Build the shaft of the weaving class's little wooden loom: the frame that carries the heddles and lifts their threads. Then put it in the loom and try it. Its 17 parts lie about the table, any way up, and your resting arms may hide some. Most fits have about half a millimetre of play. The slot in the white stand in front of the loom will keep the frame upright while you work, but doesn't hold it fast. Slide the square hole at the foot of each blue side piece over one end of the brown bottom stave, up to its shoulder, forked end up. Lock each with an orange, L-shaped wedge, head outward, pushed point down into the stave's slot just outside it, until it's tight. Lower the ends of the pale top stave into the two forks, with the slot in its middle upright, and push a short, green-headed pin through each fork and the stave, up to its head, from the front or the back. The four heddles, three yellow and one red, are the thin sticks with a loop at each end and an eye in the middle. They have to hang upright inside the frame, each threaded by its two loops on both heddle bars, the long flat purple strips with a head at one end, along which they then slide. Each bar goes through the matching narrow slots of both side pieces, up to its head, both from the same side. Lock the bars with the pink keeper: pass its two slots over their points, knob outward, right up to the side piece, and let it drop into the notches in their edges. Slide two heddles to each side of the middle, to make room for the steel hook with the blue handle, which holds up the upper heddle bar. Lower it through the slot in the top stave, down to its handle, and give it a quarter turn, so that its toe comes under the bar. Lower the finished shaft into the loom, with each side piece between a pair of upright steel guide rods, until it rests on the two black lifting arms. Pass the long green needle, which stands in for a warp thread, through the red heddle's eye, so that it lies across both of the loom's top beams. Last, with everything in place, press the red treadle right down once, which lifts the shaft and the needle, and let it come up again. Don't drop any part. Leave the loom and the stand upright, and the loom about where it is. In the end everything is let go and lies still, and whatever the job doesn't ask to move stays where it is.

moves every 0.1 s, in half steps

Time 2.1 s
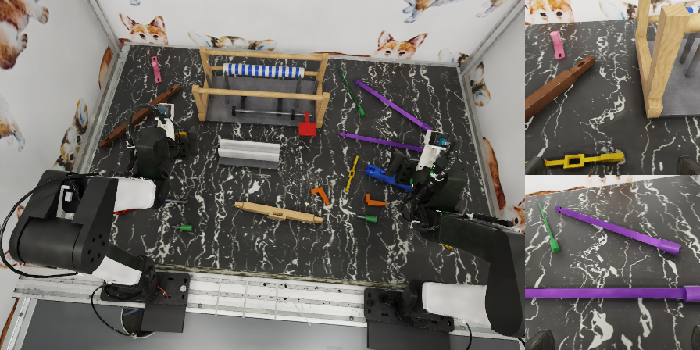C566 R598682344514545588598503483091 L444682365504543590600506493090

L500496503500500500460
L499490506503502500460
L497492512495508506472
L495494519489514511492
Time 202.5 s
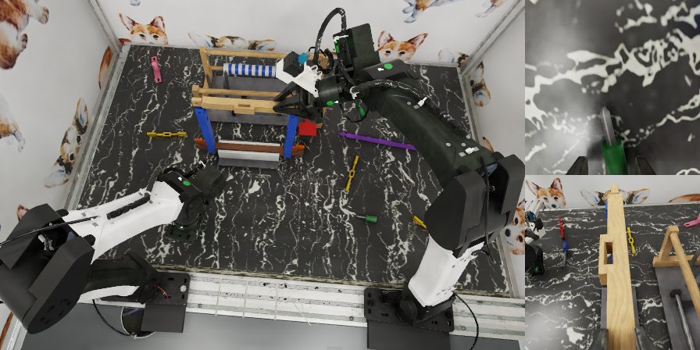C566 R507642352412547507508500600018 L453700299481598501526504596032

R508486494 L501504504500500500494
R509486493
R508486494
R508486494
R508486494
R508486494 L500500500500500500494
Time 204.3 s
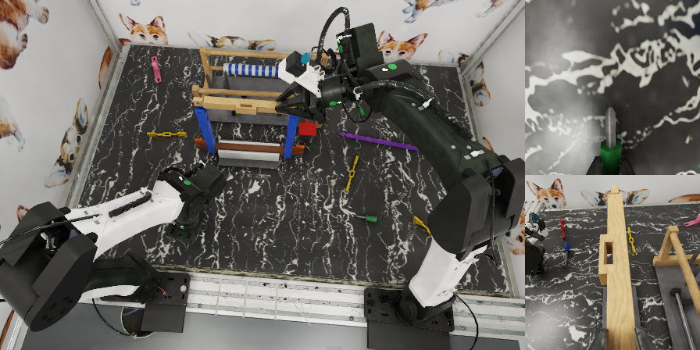C566 R508641352412548508508499600018 L453700299481598502526503596012

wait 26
R502502499
R502504499
R501510502
R501516502
R501524502
R501526502
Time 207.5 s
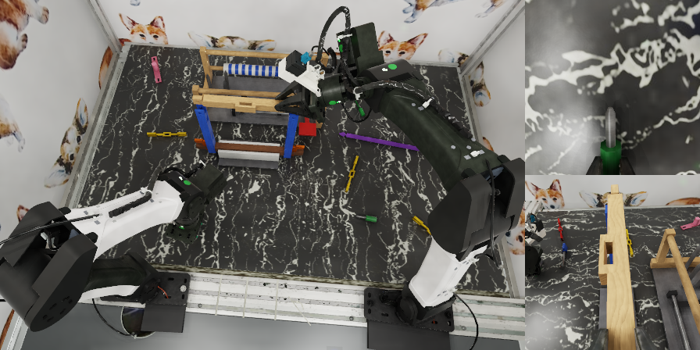C566 R508641352412547508508497600018 L453700299481598502526503596012

R503532500495500496490
R503534500495502496490
R502538503492502496490
R502544503492502496490
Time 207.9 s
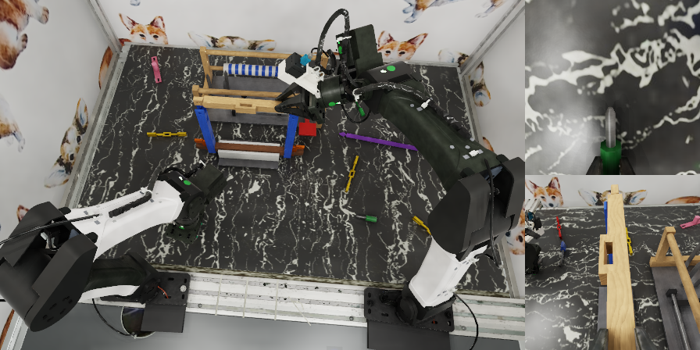C566 R508642352412547509508497600018 L453700299481598502526503596012

R502544503491502495490
R504550505491502495490
R504552505489502493490
R502558503489502493490
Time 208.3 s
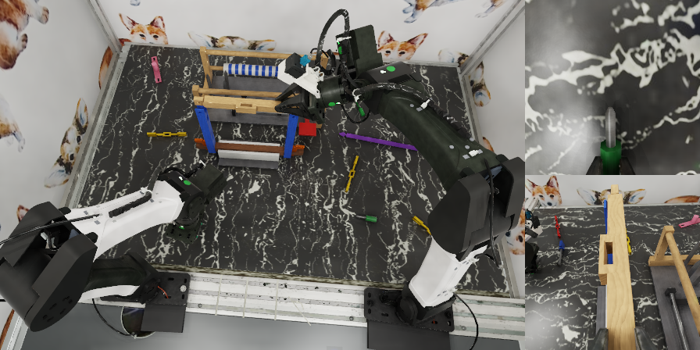C566 R508642353413548509509496600018 L453700299481598502526503596012

R504562502487502493490
R505568504485502491490
R506572501484504489490
R508578501483504488490
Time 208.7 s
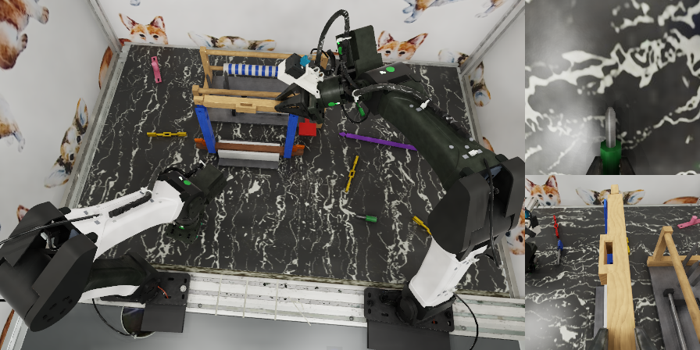C566 R508643353412547510509495599018 L453700299481598502526503596012

R508584501480504488490
R509588498479506486490
R510594497478506484490
R512598496474506482490
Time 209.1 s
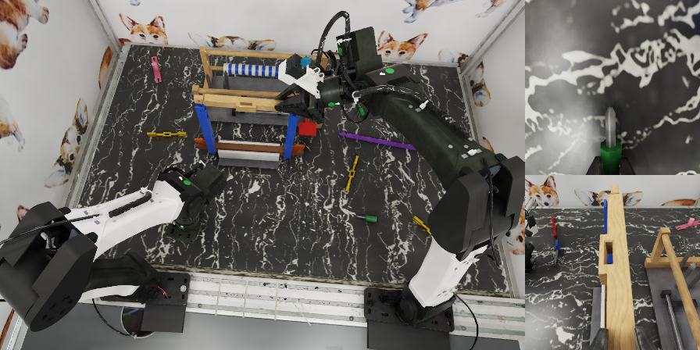C566 R508643354412546511509494599018 L453700299481598502526503596012

R514602492472506481490
R515606491471508479490
R517610489468508479490
R517604489468506479490
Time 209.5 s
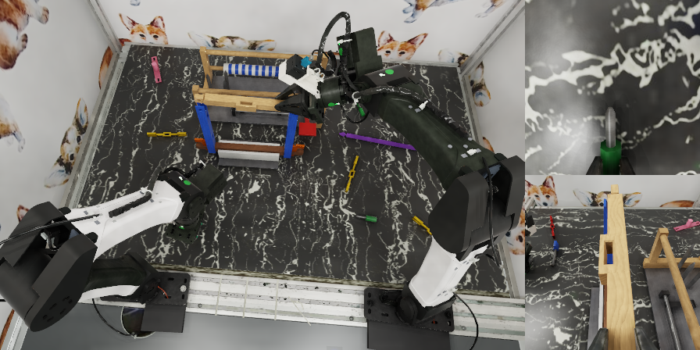C566 R508643354412546511509493599018 L453700299481598502526503596012

R517596487470506481490
R516590485471506482490
R515584483471506482490
R514578482472504484490
R514576482472504484490
R514576482472504484490
R514576482474506482490
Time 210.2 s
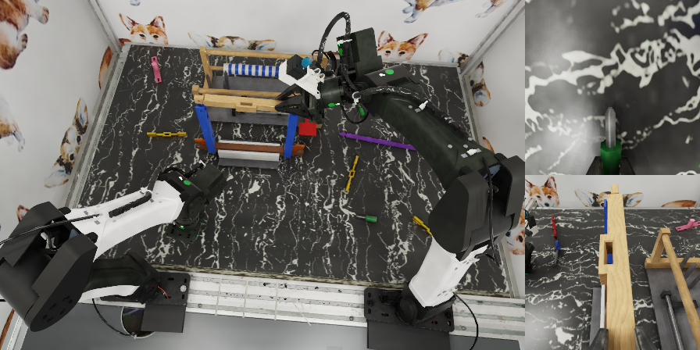C566 R508643354412546510508494599018 L453700299481598502526503596012

R513570485476504486490
R512564486477504487490
R512558486480504488490
R509554485481502489490
R509548485483502491490
R507544487484502492490
R505538486485500494490
R505532486486500495490
R505532486486500495490
R505532486486500495490
R505532486486500495490
R506532488486500495490
R504532489486500495490
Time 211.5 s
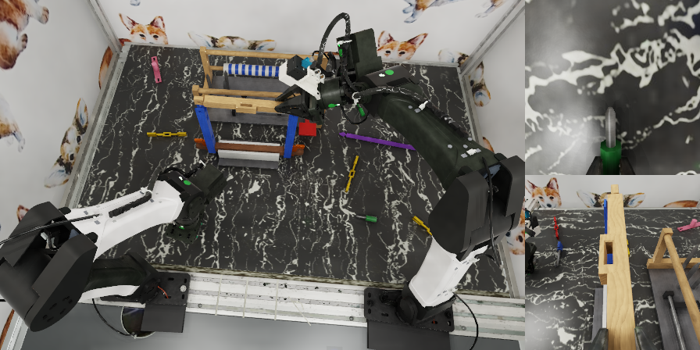C566 R508644353411545509508495600018 L453700299481598502526503596012

R505530491488502494490
R504530492489502493490
R505530494489502493490
R506530495491502495490
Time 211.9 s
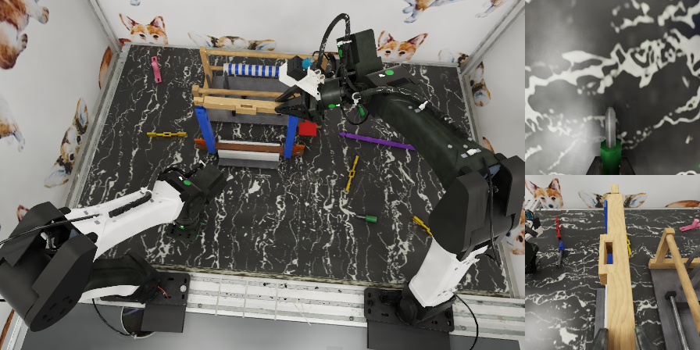C566 R508644353411545509507495600018 L453700299481598502526503596012

R506530495491502495490
R505530496491502495490
R505528496492504493490
R506528498492504493490
